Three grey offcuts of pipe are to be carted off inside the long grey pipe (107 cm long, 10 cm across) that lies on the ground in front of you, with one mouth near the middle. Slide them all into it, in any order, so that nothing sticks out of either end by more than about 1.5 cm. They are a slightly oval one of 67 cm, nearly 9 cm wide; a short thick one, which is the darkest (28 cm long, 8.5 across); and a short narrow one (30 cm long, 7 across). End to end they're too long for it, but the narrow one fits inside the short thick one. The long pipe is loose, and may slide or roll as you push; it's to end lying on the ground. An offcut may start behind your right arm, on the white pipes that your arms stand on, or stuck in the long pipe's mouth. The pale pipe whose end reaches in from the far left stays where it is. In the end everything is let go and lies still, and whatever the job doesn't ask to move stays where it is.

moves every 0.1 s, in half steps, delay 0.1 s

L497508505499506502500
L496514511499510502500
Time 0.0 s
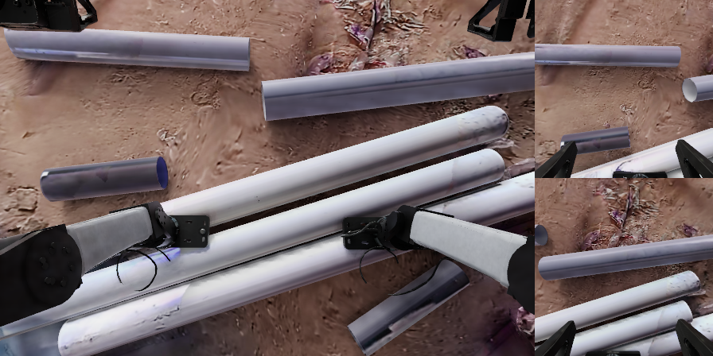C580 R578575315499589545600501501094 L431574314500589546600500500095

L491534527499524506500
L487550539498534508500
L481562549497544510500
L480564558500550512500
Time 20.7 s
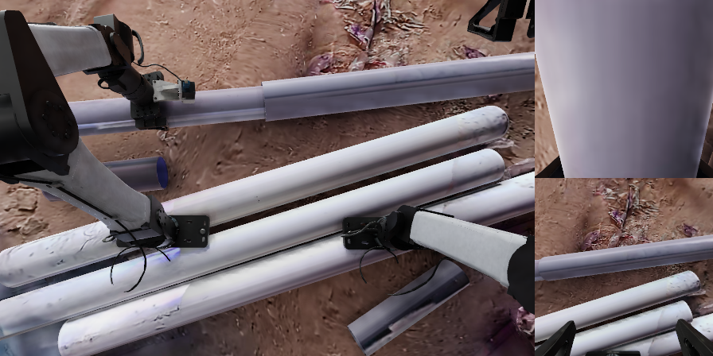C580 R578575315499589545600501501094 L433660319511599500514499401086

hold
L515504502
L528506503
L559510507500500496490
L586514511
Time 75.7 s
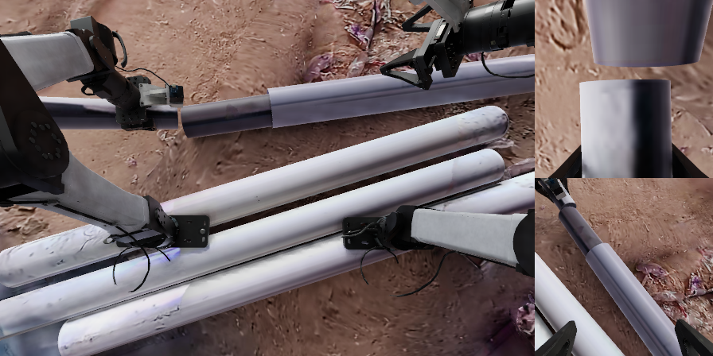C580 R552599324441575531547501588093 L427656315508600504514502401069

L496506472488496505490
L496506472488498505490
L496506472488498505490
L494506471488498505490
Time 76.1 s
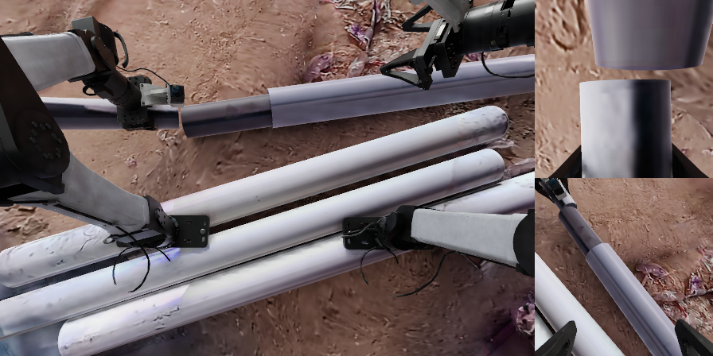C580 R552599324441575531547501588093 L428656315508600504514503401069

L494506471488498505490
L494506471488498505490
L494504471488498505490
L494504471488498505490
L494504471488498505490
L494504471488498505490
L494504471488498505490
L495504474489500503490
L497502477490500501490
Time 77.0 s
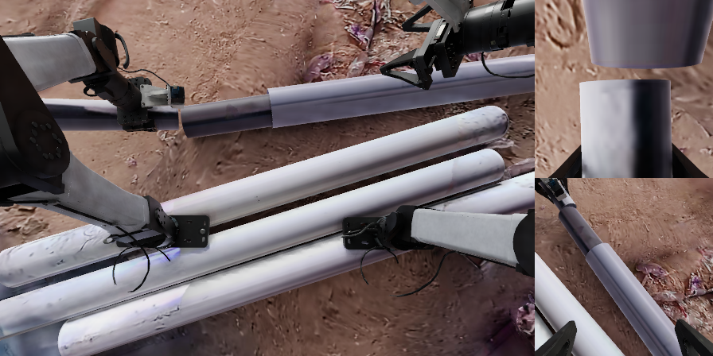C580 R552599324441575531547501588093 L427657314507600502515501401069

L497500485493500500490
L499500490
L499500490
L498500492
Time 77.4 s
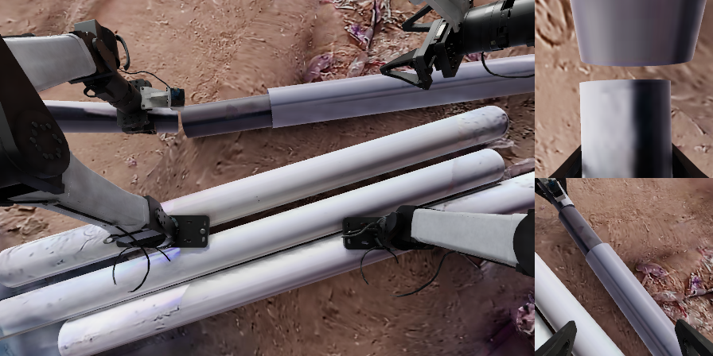C580 R552599324441575531547501588093 L427657313506600500515499401069

L498500492
L500500493
L500500493
L500500493
L500500493
L500500493
L500500493
L500500493
L499500495
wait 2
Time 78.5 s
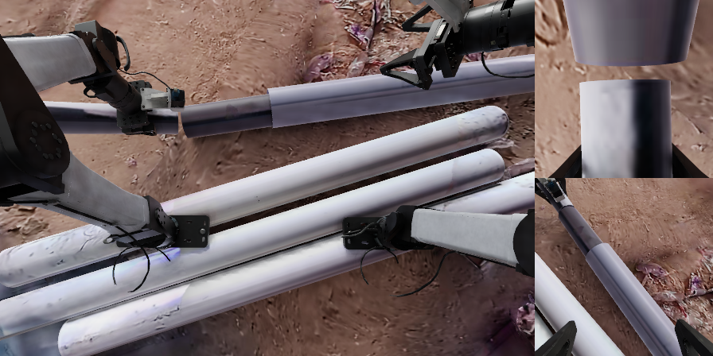C580 R552599324441575531547501588093 L427657312506600499515498401069

hold
L500506500
L499512497
L500522496
L500530496503500502490
L504528500
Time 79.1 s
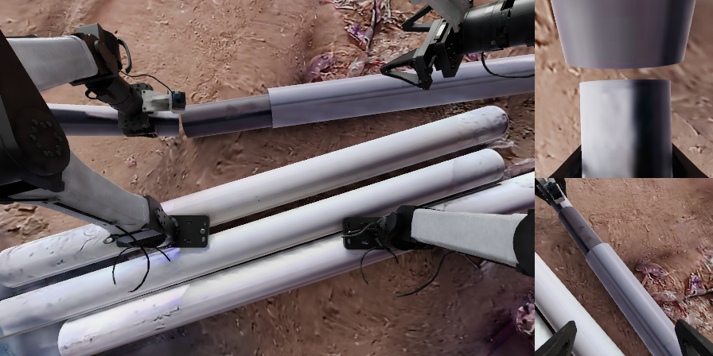C580 R552599324441575531547501588093 L428659311507600497515496401069

L508520510506500501490
L517512515506500501490
L527512518506500501490
L539510521507500500490
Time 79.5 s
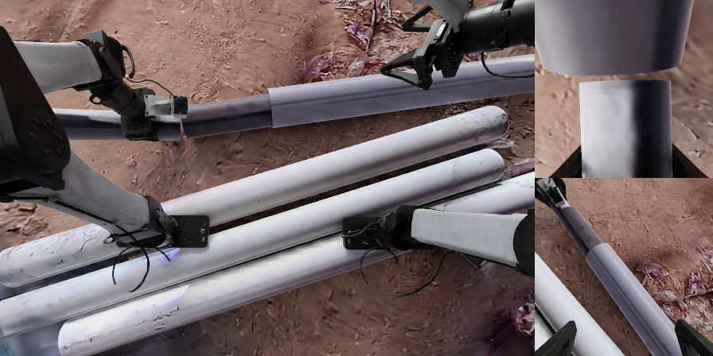C580 R552599324441575531547501588093 L428660309505600496515496401069

L551510520506498497490
L556502519507498488490
L561494519509498480490
L552478519509498473490
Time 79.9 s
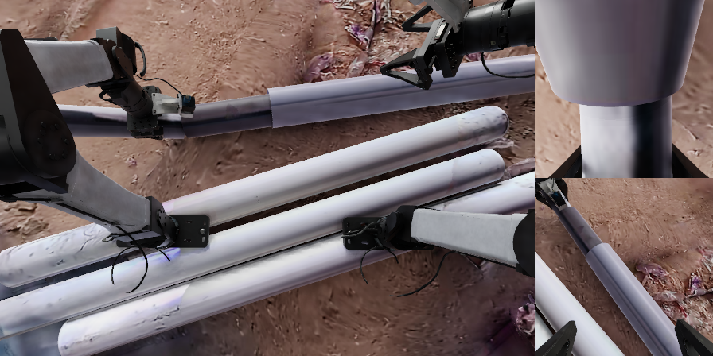C580 R552599324441575531547501588093 L432660311502600497514497401069

L531462511509496473490
L522458510509496473490
L523456516512498468490
L525468524515500467490
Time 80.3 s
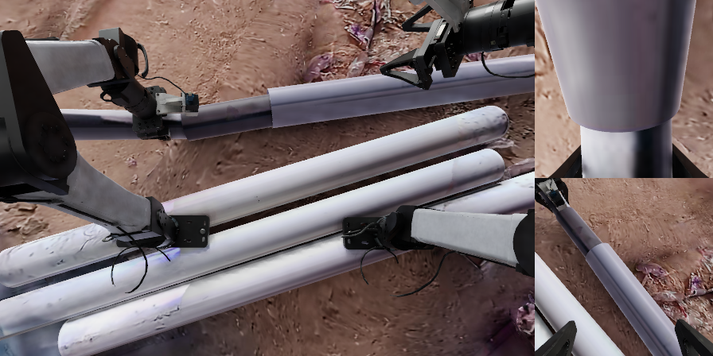C580 R552599324441575531547501588093 L436659309511599496515494401069

L525482529517500466490
L525492529517502466490
L526500527516502465490
L526512527515502467490
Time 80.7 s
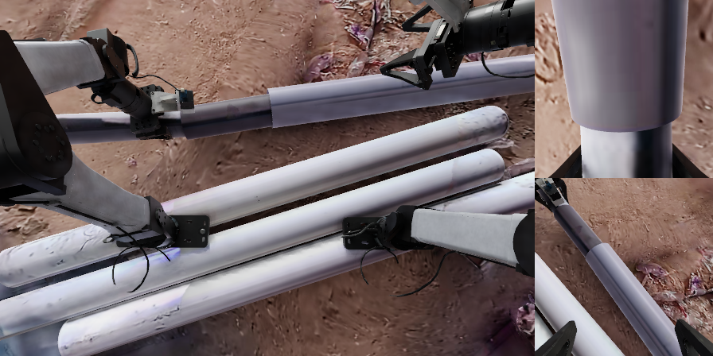C580 R552599324441575531547501588093 L437658310523597498516495401069

L527518525514502469490
L526522522514502471490
L527524521514500471490
L524518519514500476490
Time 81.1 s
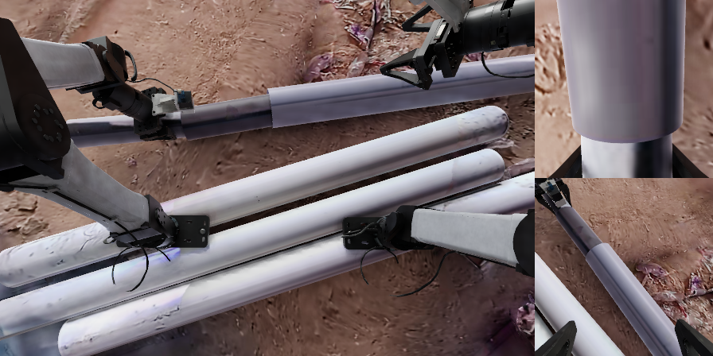C580 R552599324441575531547501588093 L439662311532595500515494401069

L522512518513500478490
L517506515512500484490
L514504515510500487490
L511502513510500492490
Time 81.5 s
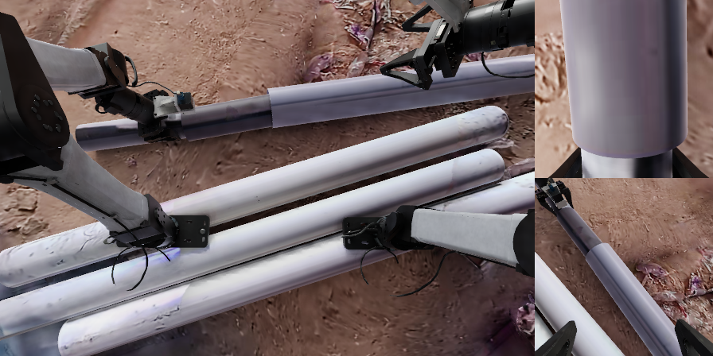C580 R552599324441575531547501588093 L440664311539592502515495401069

L510502515510500492490
L509502512509500493526
L509502512509500493526
L509500512507500492523
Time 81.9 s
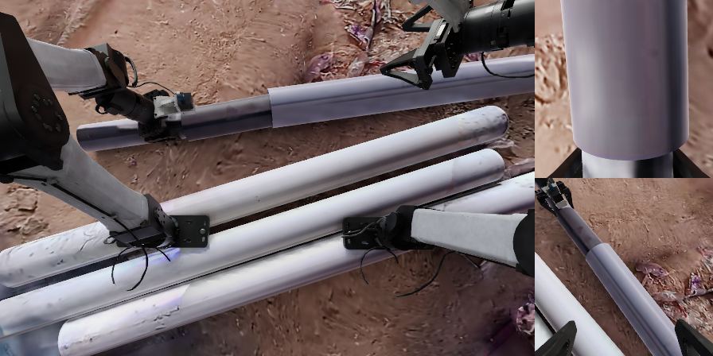C580 R552599324441575531547501588093 L440665312539592503515497401081

L511500509505500491500
L510500506505500491500
L510500506505500491500
L510500506505500491500
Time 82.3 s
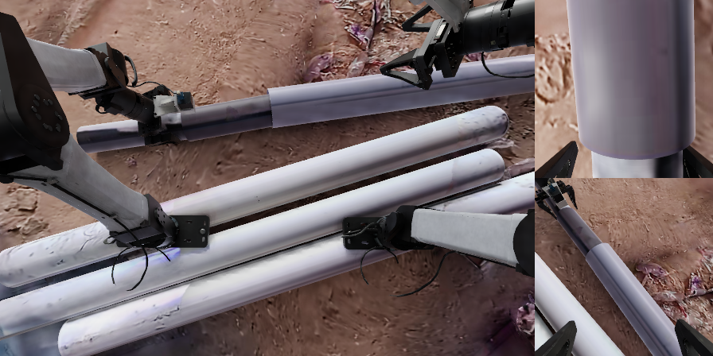C580 R552599324441575531547501588093 L440665312539592503515497401093

L509486505505500491500
L504472505503500490500
L494436503502500492500
L482400503504498493500
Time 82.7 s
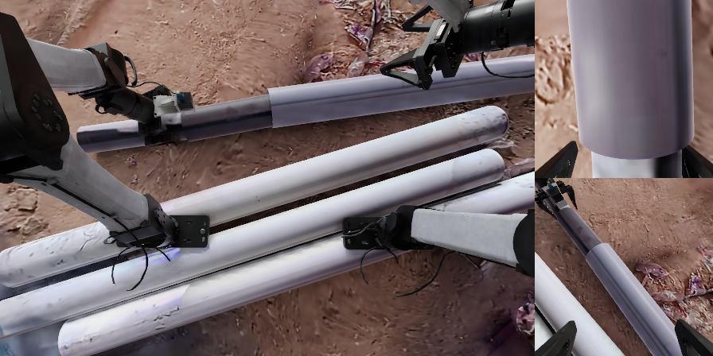C580 R552599324441575531547501588093 L440664312540592503514497401093

L461378503504496493492
L447376495501494491492
L426408475491488488473
L413434463486484485477
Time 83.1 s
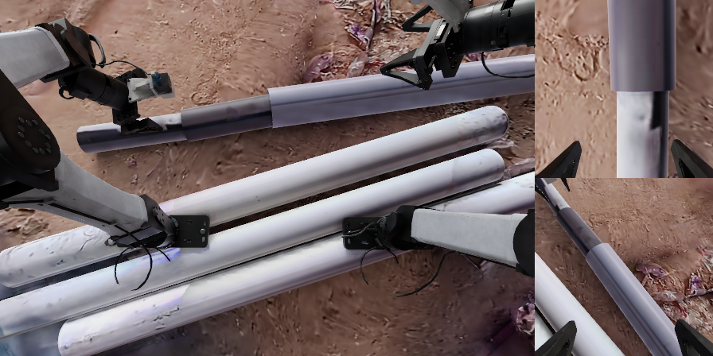C580 R552599324441575531547501588093 L431648315539592508519500402081

L401460456482480483461
L394478459482480480472
L393490461480478479461
L391492461482478480475
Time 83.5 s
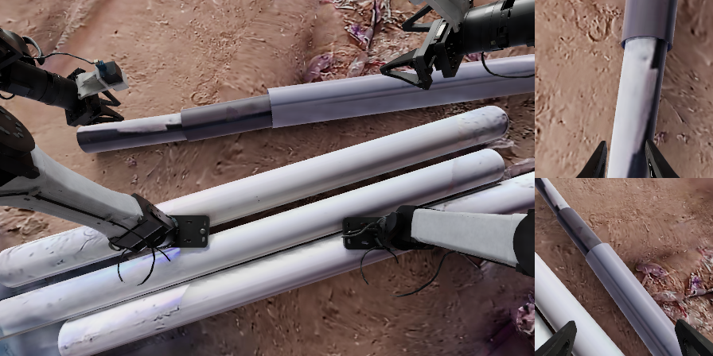C580 R552599324441575531547501588093 L412643311543590508533493406032

L391494461482478483479
L391500461482478483491
L398518461481480482491
L404532462481480482500
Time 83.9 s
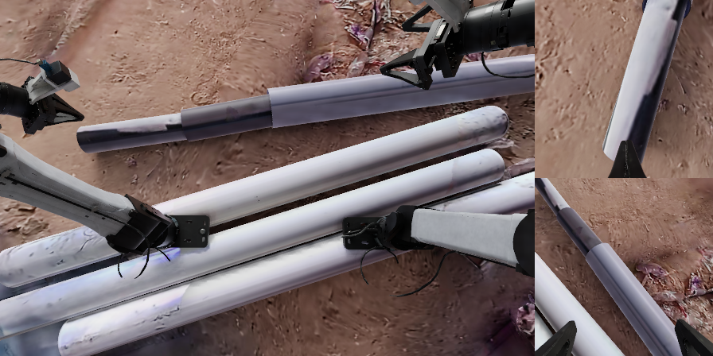C580 R552599324441575531547501588093 L390644308546588509547485413001

L422556466482484483500
L438570468484486484500
L463574476488490486500
L481570482491494488500
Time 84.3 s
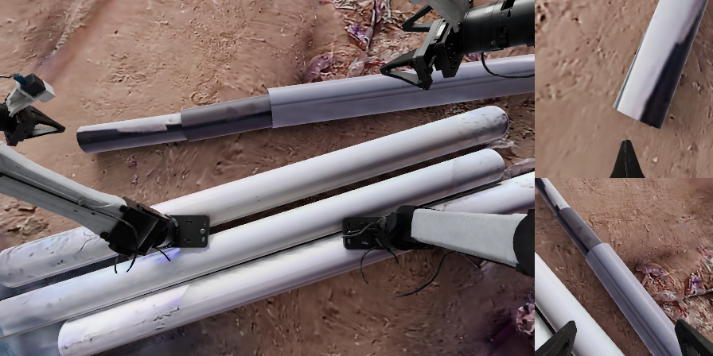C580 R552599324441575531547501588093 L375654304551586508554476420000

L493548489495498493500
L493530496
L492512498
L494504499
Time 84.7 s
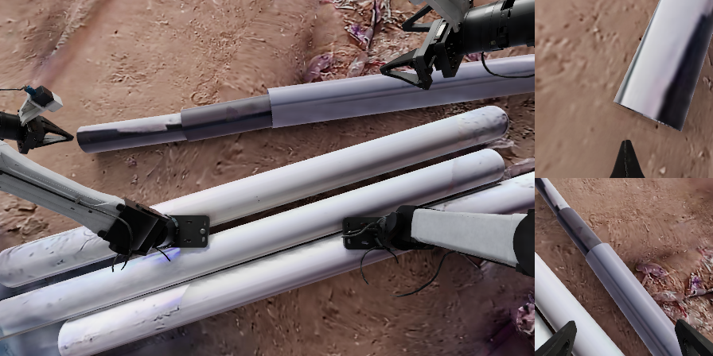C580 R552599324441575531547501588093 L374662302554584506554471421000

L495504497
L497502498
L498502496
L498502496
L498502496
L498502496
L498502496
L498502496
L498502496
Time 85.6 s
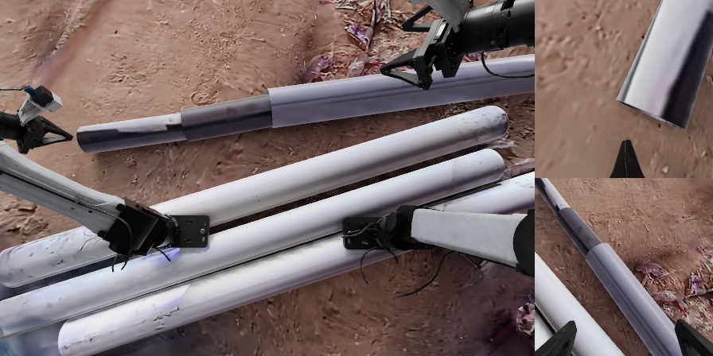C580 R552599324441575531547501588093 L373663302553584507555472421000

hold
hold
L503498499
L504498500
L514498496
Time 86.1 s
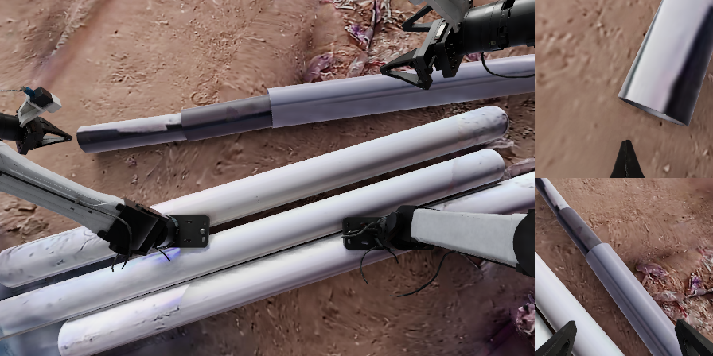C580 R552599324441575531547501588093 L372663302553584507555472421000

L522498494
L546498492
L564492494
L584478507506502501500
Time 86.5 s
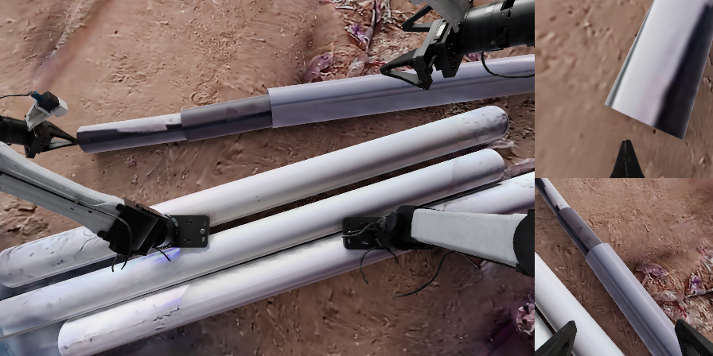C580 R552599324441575531547501588093 L378666299557582505554467422000

L592468526512502503500
L603468542516502500500
L622472549517502494500
L630476551518500490500
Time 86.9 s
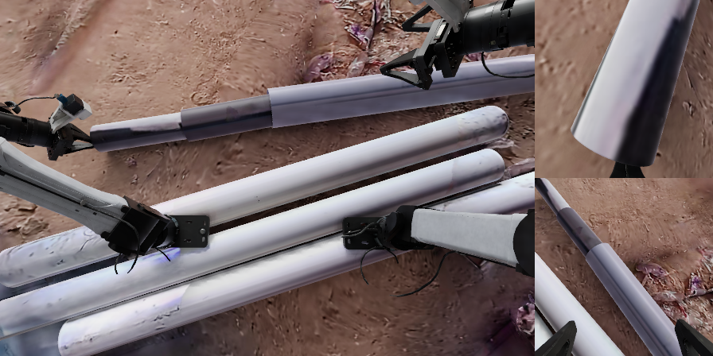C580 R552599324441575531547501588093 L393664299558581503550467420000

L632476552519500488500
L631478554520498489500
L631480554521498487500
L634484553521496484500
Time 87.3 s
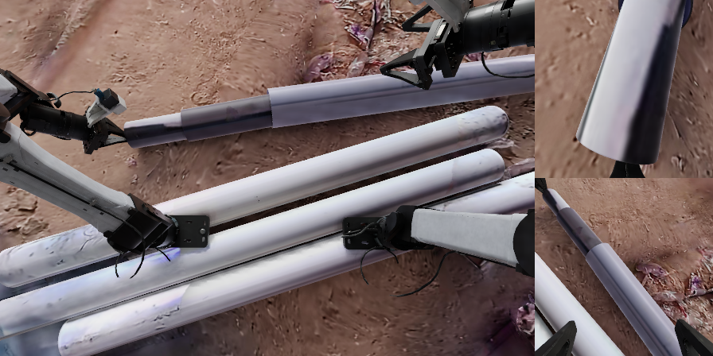C580 R552599324441575531547501588093 L413664303562578503544468416000

L634488553521496484500
L636490552520496482500
L635488554520496482500
L634484556521494480500
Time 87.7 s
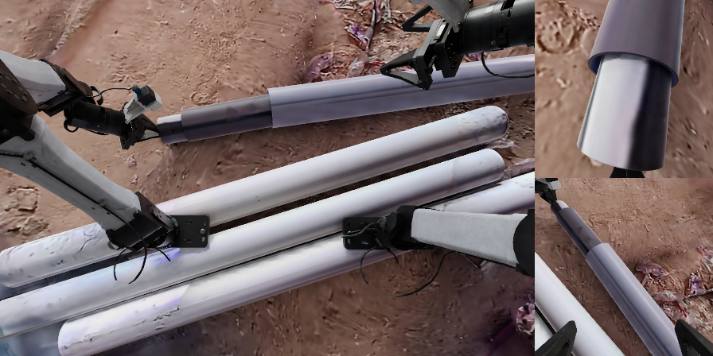C580 R552599324441575531547501588093 L434665307567574503538469413000

L635480554521494480500
L637478555521494480500
L636476557522494478500
L647470558521494475500
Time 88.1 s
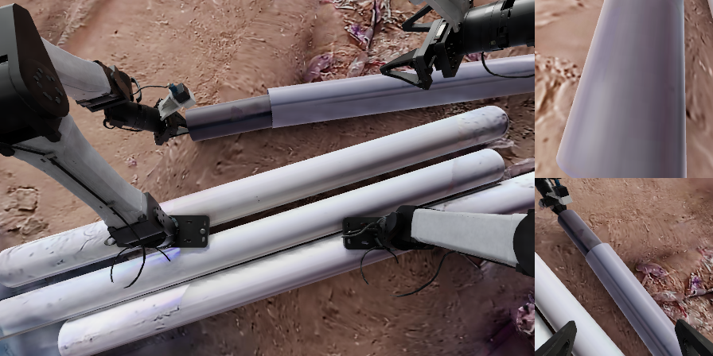C580 R552599324441575531547501588093 L453667310569572504534472410000

L653464560521496473500
L657460557519496472500
L657456557520496470500
L649456555519496472500
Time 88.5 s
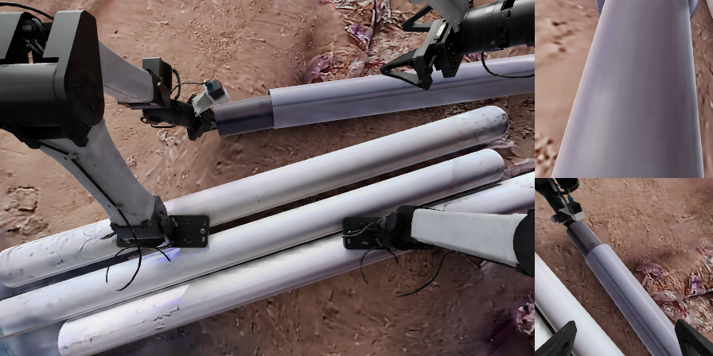C580 R552599324441575531547501588093 L473668314571570505533474409000

L641456552516498472500
L628460550516498477500
L620464545513498478500
L611464544513498482500
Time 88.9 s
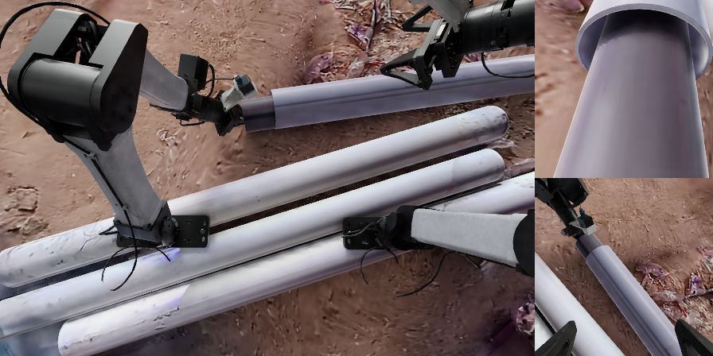C580 R552599324441575531547501588093 L491668318574566507532473409000

L608464545515498483500
L608464545516500484500
L611464544518500485500
L608462545518500485500
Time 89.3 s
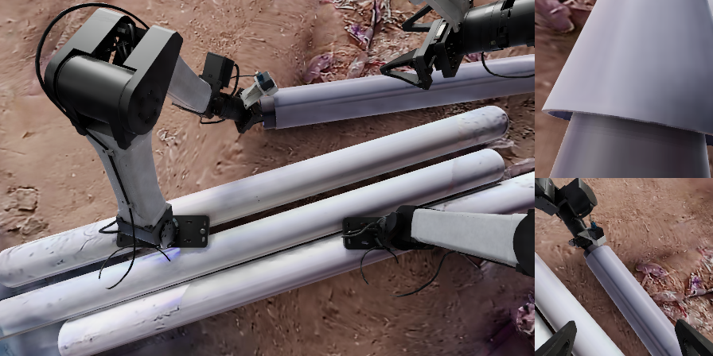C580 R552599324441575531547501588093 L501668320575566506533471410000

L607462542520500486500
L592462537519500488500
L577462536519500488500
L559464530517500487500
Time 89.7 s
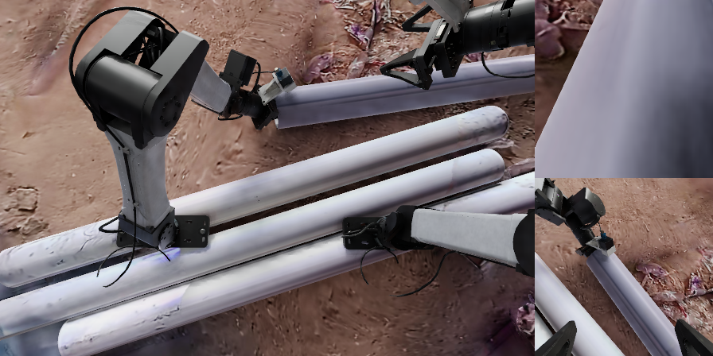C580 R552599324441575531547501588093 L512669322575565507533471410000

L554464527519502488500
L550464525519502488500
L550464525520502486500
L537464524520502486500
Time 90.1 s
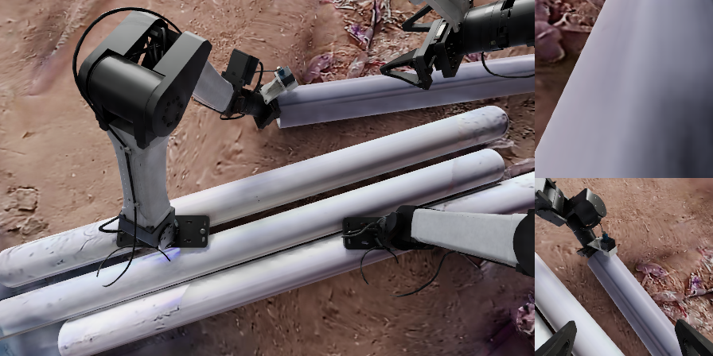C580 R552599324441575531547501588093 L513669323575565507534471411000

L525464521520504486500
L493462517521504487500
L461460512520504486500
L429458502519504488500
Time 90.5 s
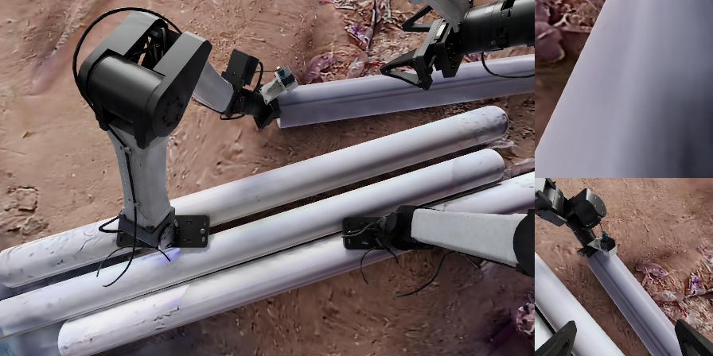C580 R552599324441575531547501588093 L512669323576565507533471410000

L407456496516504489500
L408446490516506489514
L419440485516510489511
L429428479515512490532
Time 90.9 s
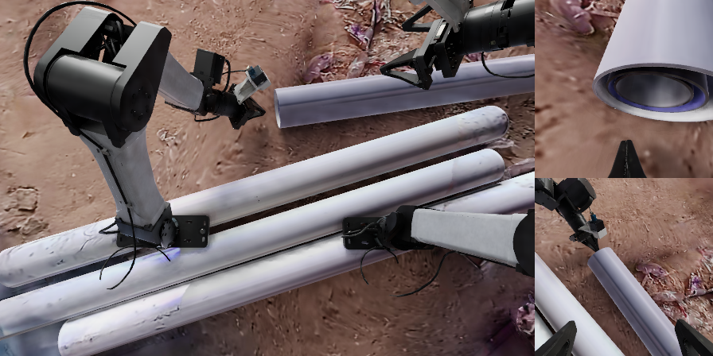C580 R552599324441575531547501588093 L496667323576564511537472411006

L436420479513514489523
L441414475511514490540
L442412473508512491528
L447412476508512491539
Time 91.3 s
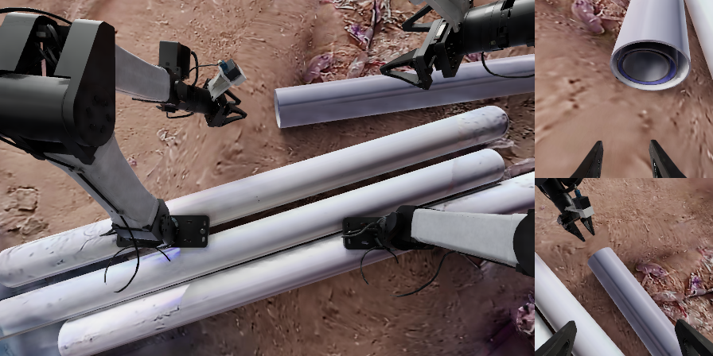C580 R552599324441575531547501588093 L482658321576563512536474410052

L451412481510510492525
L466426483508510491523
L479440481507510492510
L496456486507510492506
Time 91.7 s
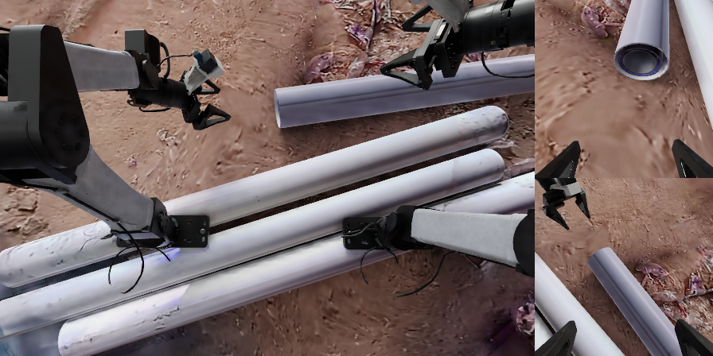C580 R552599324441575531547501588093 L472649320577563512534475409091

L505464491508508491500
L509468501510504492500
L508468507512502491500
L508468510512502491500
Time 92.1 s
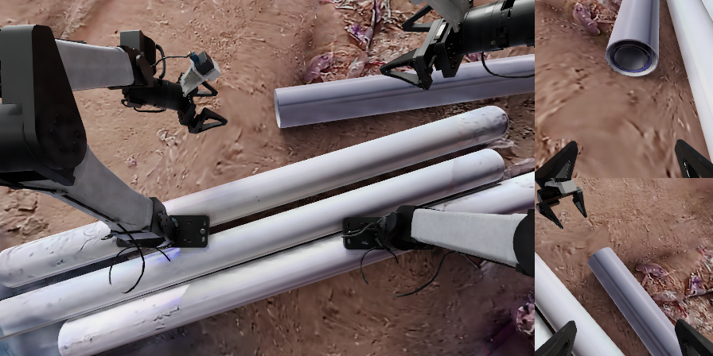C580 R552599324441575531547501588093 L472648317577563508532473409093

L507468511514502492500
L507470511514502492500
L509470512514502492500
L509470512511500493500
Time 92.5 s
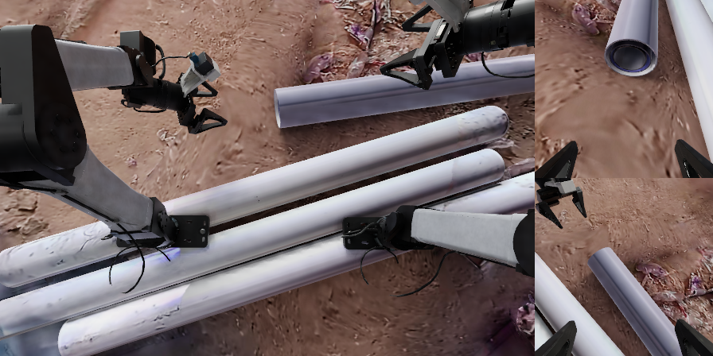C580 R552599324441575531547501588093 L471648317577563508531473409093

L509470512511500493500
L509470512511500493500
L509470512511500493500
L509470512511500493500
L509470512511500493500
L507472511511500493500
L507482509507500495500
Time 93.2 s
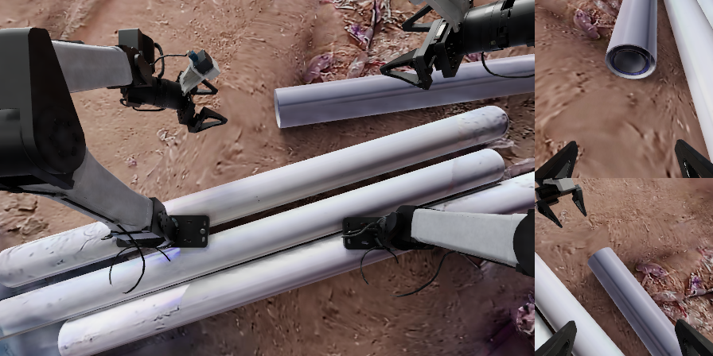C580 R552599324441575531547501588093 L472646318578562509531475408093

L504492505505500496500
L502498504
L502498504
L502500504
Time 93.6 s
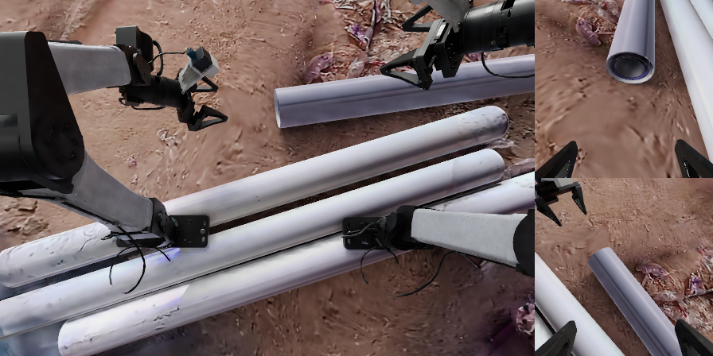C580 R552599324441575531547501588093 L472644318579560511530476408093

hold
hold
hold
hold
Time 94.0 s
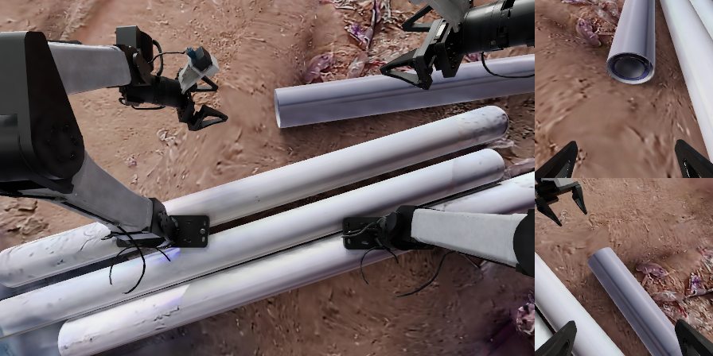C580 R552599324441575531547501588093 L472644318579560511530476408093

done
